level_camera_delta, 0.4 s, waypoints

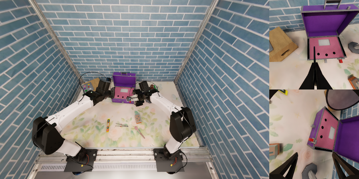R 2 652 439, -53 78 34, -22 -51 83, 90. L -186 591 469, 11 67 74, 99 -2 -13, 4. Camera 801, 1 77 64, 100 -1 0

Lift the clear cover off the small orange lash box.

R538571375433495513501 L648505552505494501497
